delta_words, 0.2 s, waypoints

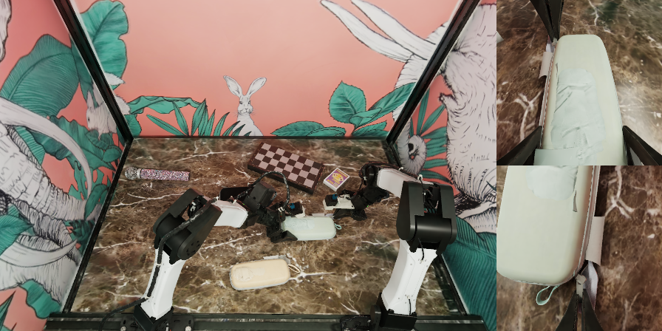R 313 869 479, -49 87 -4, -10 -2 99, 4. L 154 867 434, 82 58 -1, -1 0 -100, 80. Camera 895, 0 78 63, 100 0 0

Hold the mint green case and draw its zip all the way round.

R left 8 down 3 tipnear 2 cw 1 tipleft 2 close 4 L right 1 near 1 tipnear 1 close 9
